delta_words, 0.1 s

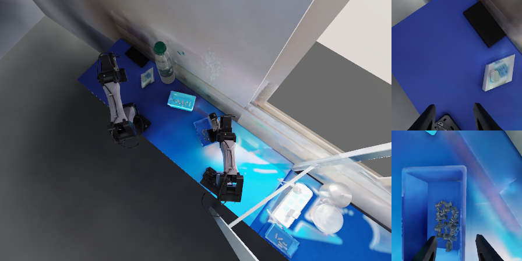R 94 1276 304, -29 89 34, 92 15 37, 49. L -414 1165 586, -13 88 46, 97 1 26, 49. Camera 1348, 0 97 24, 100 0 0

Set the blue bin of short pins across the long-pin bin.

R left 2 down 23 away 22 tipaway 2 cw 2 L right 0 tipaway 0 open 1
